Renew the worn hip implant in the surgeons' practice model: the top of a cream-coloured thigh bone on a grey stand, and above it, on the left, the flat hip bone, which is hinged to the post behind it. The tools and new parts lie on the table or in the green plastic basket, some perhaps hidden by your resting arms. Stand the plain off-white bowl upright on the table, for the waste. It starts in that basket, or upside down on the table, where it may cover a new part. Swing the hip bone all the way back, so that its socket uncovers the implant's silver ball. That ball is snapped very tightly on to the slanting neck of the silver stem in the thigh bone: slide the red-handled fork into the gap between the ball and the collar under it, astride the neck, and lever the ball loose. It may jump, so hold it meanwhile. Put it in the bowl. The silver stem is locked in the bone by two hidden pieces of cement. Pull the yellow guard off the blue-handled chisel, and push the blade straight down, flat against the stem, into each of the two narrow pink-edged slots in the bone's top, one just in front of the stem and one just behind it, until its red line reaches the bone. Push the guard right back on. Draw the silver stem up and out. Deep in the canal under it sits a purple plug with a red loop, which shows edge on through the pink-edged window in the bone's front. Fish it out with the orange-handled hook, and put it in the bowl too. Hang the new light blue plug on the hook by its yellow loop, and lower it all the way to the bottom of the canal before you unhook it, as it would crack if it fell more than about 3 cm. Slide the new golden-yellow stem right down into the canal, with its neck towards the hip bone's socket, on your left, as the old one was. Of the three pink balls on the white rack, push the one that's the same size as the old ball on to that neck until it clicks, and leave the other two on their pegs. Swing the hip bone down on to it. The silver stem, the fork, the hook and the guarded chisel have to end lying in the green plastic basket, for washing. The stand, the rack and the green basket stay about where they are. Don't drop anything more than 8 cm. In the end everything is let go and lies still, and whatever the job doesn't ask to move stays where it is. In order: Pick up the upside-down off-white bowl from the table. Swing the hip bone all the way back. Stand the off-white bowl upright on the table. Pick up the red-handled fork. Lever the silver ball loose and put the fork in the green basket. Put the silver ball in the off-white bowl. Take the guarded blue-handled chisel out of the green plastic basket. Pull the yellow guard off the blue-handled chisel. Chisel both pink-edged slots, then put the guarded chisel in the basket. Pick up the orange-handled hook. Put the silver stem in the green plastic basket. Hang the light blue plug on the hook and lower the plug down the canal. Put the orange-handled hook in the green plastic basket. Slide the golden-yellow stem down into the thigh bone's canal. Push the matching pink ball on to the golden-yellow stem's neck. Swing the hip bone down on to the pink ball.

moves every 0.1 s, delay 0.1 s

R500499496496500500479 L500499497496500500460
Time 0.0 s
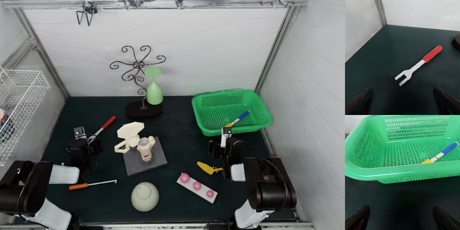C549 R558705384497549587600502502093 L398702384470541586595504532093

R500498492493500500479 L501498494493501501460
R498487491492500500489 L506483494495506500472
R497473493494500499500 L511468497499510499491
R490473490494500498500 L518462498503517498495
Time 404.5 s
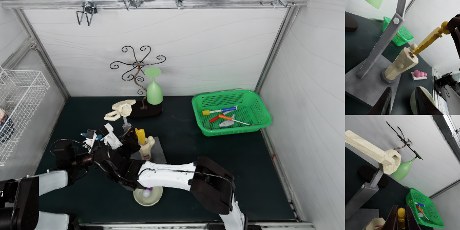C549 R461655365511507599572430497012 L442685359590515541541436435038

R499497500
R499497500
R499497500
hold
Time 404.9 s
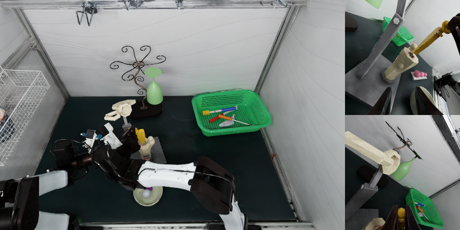C549 R461654365511507599572431497012 L442685359590515541541436435038

hold
hold
hold
hold
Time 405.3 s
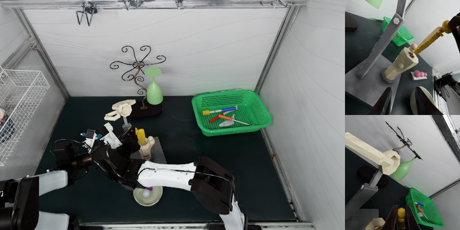C549 R461654365511508599572431498012 L442685359590515541541436435038

R500500500
R500501500
R500503500500501500490
R500505500
R499506500
R499507501
R499508501
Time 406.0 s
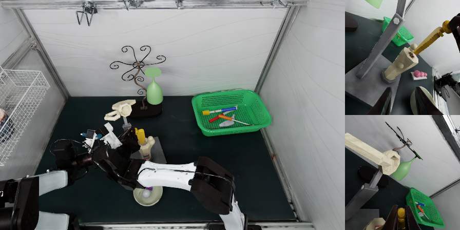C549 R461654365511508599573431497012 L442685359590515541541436435038

R499509501
R499510501
R499511501
R499513501
R499514502
R500515503500502498490
R500515504
R501515504500502498490
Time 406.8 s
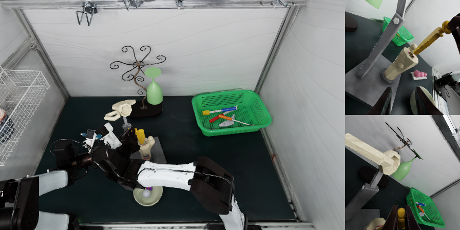C549 R460655365511507599573432497012 L442685359590515541541436435038

R501514505
R501514505
R501515505499501497490
R502516504499501496490
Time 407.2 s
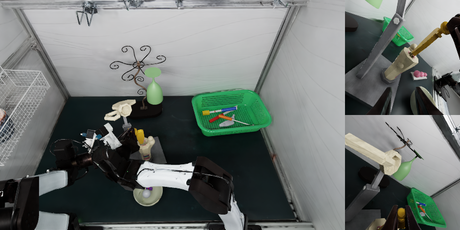C549 R460655365511507599574432497012 L442685359590515541541436435038

R502517504499501496490
R502518504499501496490
R503520504498501495490
R503521503498501495490
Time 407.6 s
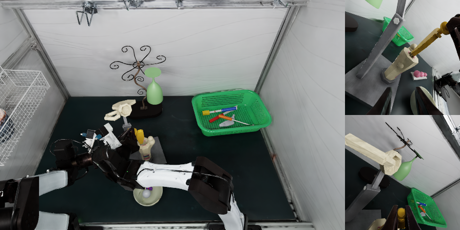C549 R460655365511507599574433497012 L442685359590515541541436435038

R503521503498501494490
R503521503498501494490
R503520503498501494490
R503520503498501495490
R503519503498501495490
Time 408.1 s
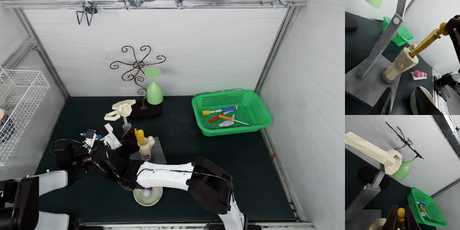C549 R460656365511507599574433497012 L442685359590515541541436435038

R503517503499501495490
R502511503499501497490
R502504502
R500498500
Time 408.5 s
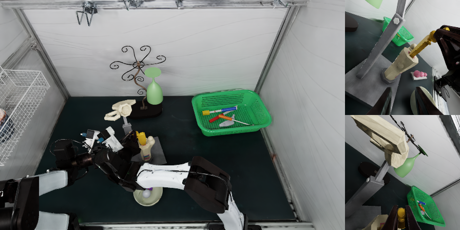C549 R461661366512508599571429497012 L442685359590515541541436435038

R500496500
R500496500
R500496500
R500496500
R500496500
R500496500
R500496500
R500496500
R500497500
R500499500
R501502500500499501490
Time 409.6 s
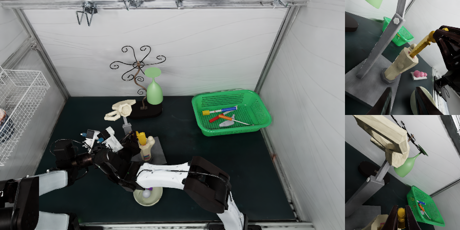C549 R461661366512508599570429497012 L442685359590515541541436435038

R501504500499499502490
R501507500
R501509500
R501511500
R500514500
R500520500
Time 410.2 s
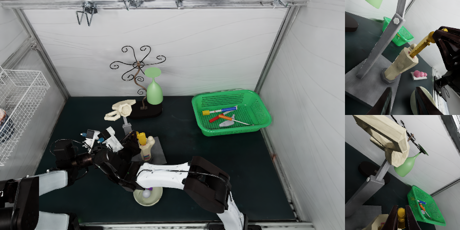C549 R461662366512509599571430497012 L442685359590515541541436435038

R500525500
R500529500
R499531500
R499528500
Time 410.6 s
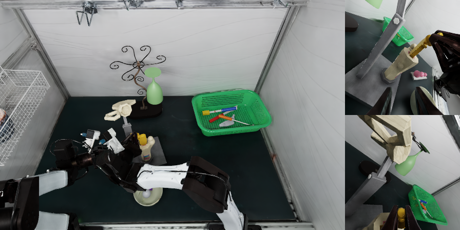C549 R461665366512509599572430497012 L442685359590515541541436435038

R499525500
R499523500
R499521500
R500522500
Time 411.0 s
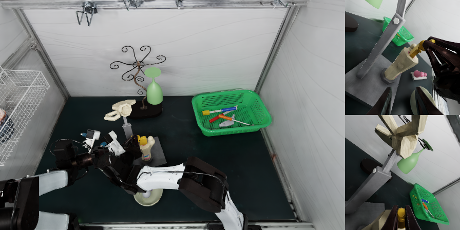C549 R461669366512509599571430497012 L442685359590515541541436435038

R500523500
R499522500
R499520500
R499519500
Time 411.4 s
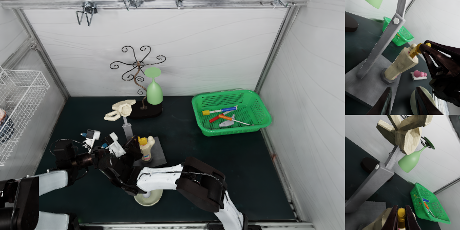C549 R461670366513508599572430497012 L442685359590515541541436435038

R499518500
R499518500
R499517500
R499517500
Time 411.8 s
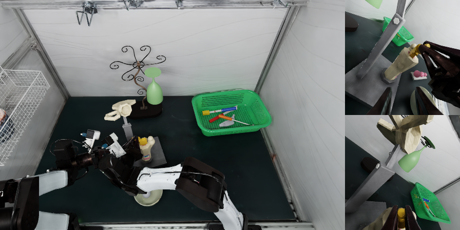C549 R461671366513508599572430497012 L442685359590515541541436435038

R499516500
R499516500
R499514500
R499509500
R499505500
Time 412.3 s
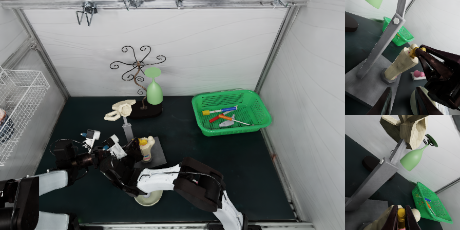C549 R461674366512509599572431498012 L442685359590515541541436435038

R499503500
R499503500
R499502500
R499502500
R500502500
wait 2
R500501500500500498524 L500500500500500500520
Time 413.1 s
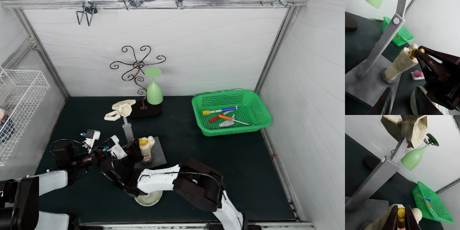C549 R461675366512509599572431498012 L442685359590515541541436435038

R500501500500500498524 L500500500500500500520
R500501500500500498519 L500500500500500500510
R501498500
R501495500
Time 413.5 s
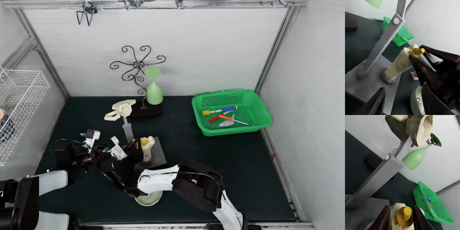C549 R461676366511510599571429499035 L442685359590515541541436435058

R501496500
R500496498
R500497497
R501499491
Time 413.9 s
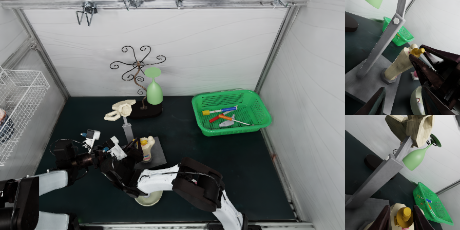C549 R461676366511510599570429499035 L442685359590515541541436435058

R503500486500503500500
R503500475499502499500
R501499466
R495493466497496502500
R491484471495492506500
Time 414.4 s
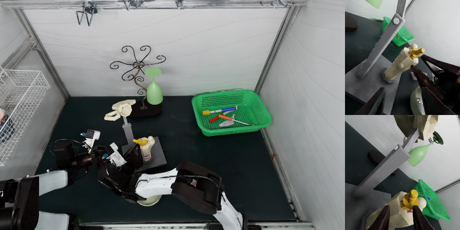C549 R460681358509512599567426503035 L442685359590515541541436435058

R495479483492488508500
R497475491489484510500
R503478495487481510500
R505484495485479507500
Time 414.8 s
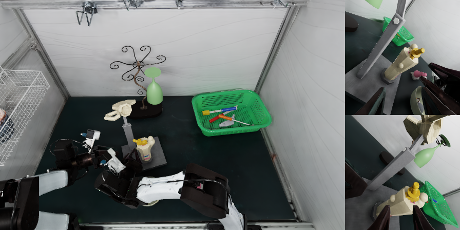C549 R459678353498520598569430516035 L442685359590515541541436435058

R508489498484478506500
R508489499483477505500
R509490497483477505500
R509490496482476505500
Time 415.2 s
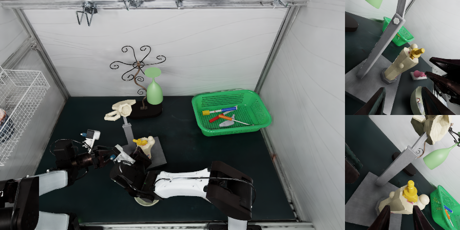C549 R464676354479535591568438540035 L442685359590515541541436435058

R510492495482475505500
R512494494482475504500
R512495493482475504500 L501502501499499501500
R511495492482474505500 L502505502498497502500
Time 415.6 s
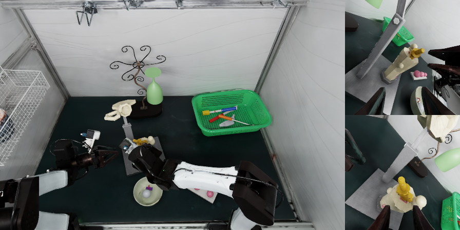C549 R471673357458550576560452564035 L442685359590516541541436435058

R512496492482474505500 L510512501495494507500
R513496492482474505500 L518518500492491511500
R511496492483475505500 L529517493491492515500
R509494491485477506500 L532517489491491517500
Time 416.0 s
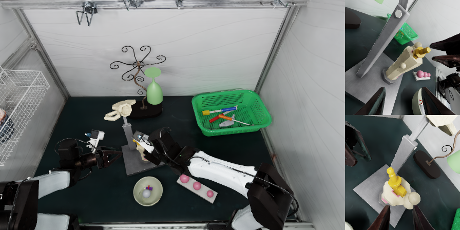C549 R477674361446559560550465579035 L447687359587522543547437438058

R504489491488480506500 L527516490491491516500
R501484494490481507500 L526513490492492515500
R501482497491482508500 L526510491493492515500
R503486500491483507500 L530505489495494515500
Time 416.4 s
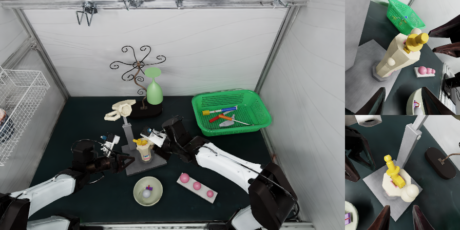C549 R482673363435563542538479590035 L461690353582540542558442443058

R503495500489483506500 L531502488497493515500
R501498498488483505500 L530502488497492516500
R500498498488482505500 L529503488497491516500
R498495494492486505500 L515504495498491512500
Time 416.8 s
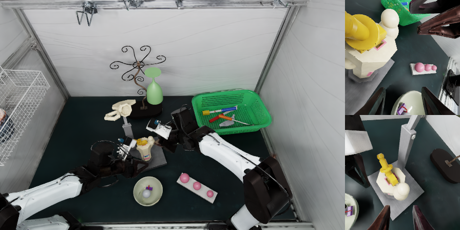C549 R485675367429564528528490595035 L475688346576551540564449442058

R497494494492486505500 L514509496497489514500
R498495494491485505500 L518514493496487518500
R497495497492486505500 L522512491497489517500
R499496498493489504500 L524509490499489517500
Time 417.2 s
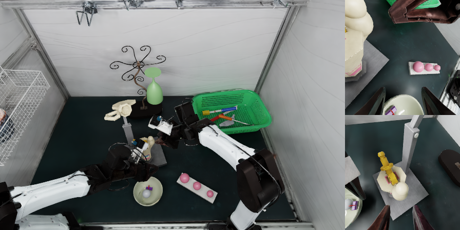C549 R486675369425564518520496598035 L483690343568561541572456446058

R499495495494491504500 L520511491500488517500
R497493496495493504500 L521512491500488517500
R497491497496495504500 L525512488501490516500
R497492496497496503500 L524513489502490515500
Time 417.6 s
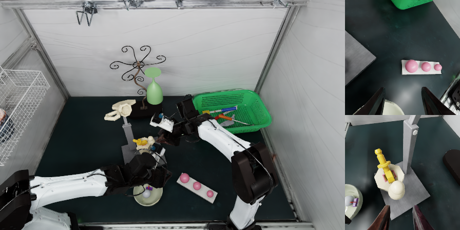C549 R486677371423563511515501599035 L496692337556571544580468450058

R497491495498497503500 L525514489503490515500
R497491495498497502500 L514511493502491512500
R498491495498497502500 L513513495503491512500
R498491495498497502500 L515515495504490512500
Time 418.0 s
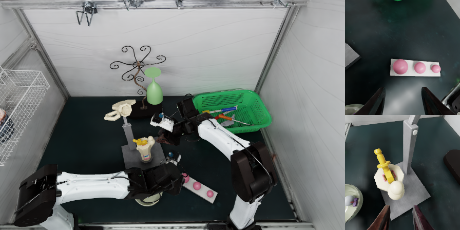C549 R486677371423563510514501599035 L506694333547575546585476453058

R498491495498498502500 L525519491506490513500
R498493496498498502500 L516516491505492511500
R499496497 L509517495505491511500
R499498498 L505515499506490510500
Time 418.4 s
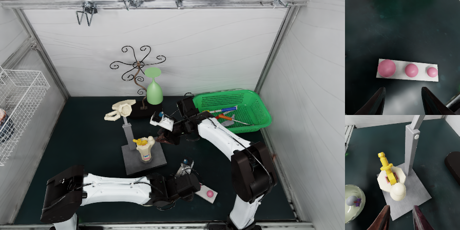C549 R486675370422562508512503599035 L517699329538578550589485456058

L509515500506490509500
L507516497506492509500
L502515497505493509500
L496510501505494508500
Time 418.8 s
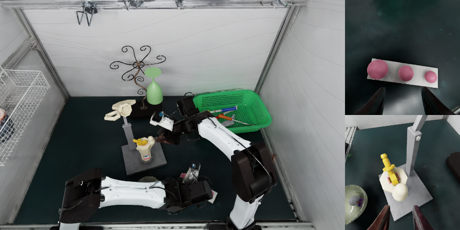C549 R486674370422562507512503599035 L523703328531578555592491462058

L495508502505495507500
L495508501504496507500
L498508500504496506500
L499509499504496506500
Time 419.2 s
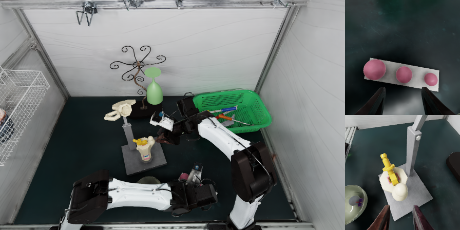C549 R486674370422562507512504599035 L525704328528578557593493464058

L498510499504496506500
L497510499505497507500
L495508500504497506500
L493506501504497506500
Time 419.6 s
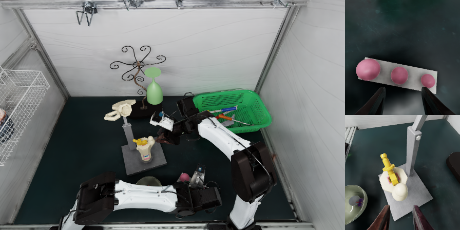C549 R486674370422562507512504599035 L527706328526578558594495465058

L492505502504498505500
L492504502504498505500
L492505502503498505500
L492505501503498505500
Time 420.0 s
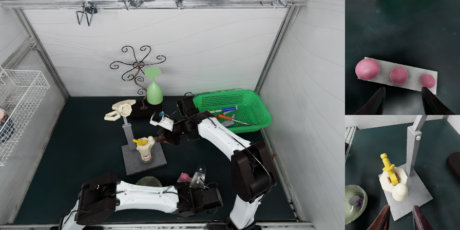C549 R486674370422562507512504599035 L527706328524577559594496466058

L493505501503499504500
L495503500502499503500
L497501501
L497501501
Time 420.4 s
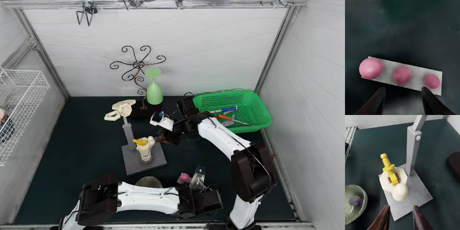C549 R486674370422562507512504599035 L525707328522577560594499467058

hold
hold
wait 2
L502503504500500499494
L504505507500500499494
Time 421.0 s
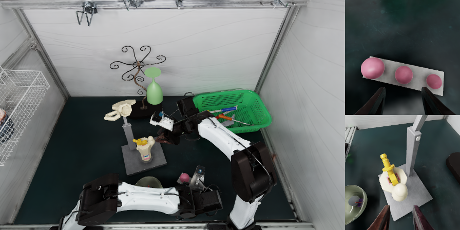C549 R485674370422562507512503599035 L525707328521577561595500467056

L505510511
L506513513
L506510512
L506508512
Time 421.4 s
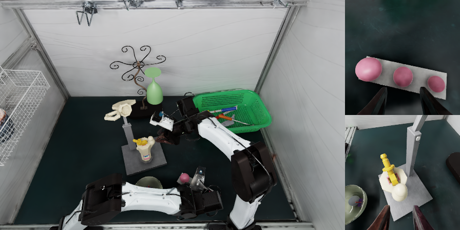C549 R485674370422562507512503599035 L526711330520577561595501468053

L506505511
L507506510
L506506509
L506506509
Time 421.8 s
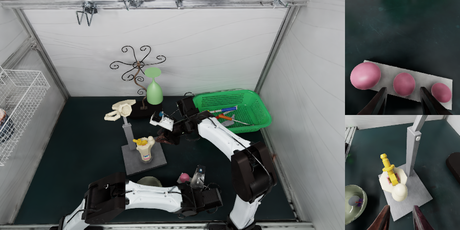C549 R486674370422562507512503599035 L526713332520576562595501468053

L506506508
L506504507
L505503506
L504502505499501499500
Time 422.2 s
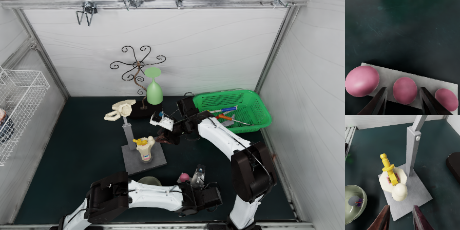C549 R486674370422562507512503599035 L527715333520576562595501468053

L504502504
L503502504
L503501504
L504499504
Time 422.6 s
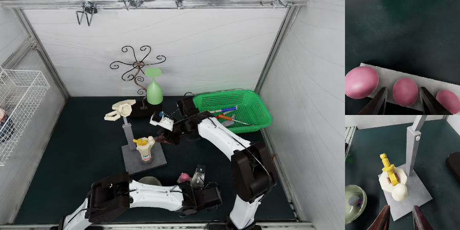C549 R486674370422562507512503599035 L527715333520576562595501468053

L504499504
L504499504
L504499503
L503500501
L502500499
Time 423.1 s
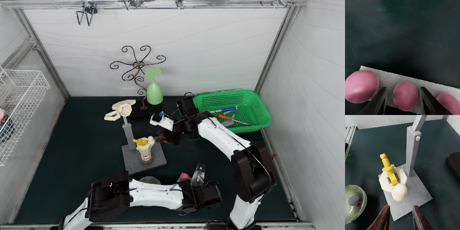C549 R486674370422562507512503599035 L527715335520576562595500469053

L501501498
hold
hold
hold
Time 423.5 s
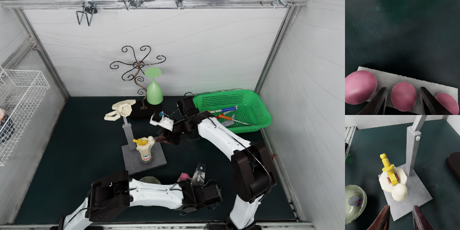C549 R486674370422562507512503599035 L528715334521576561595500468053

L500500500500500500460
L500500500500500500460
L500500500500500500466
L500500500500500500466
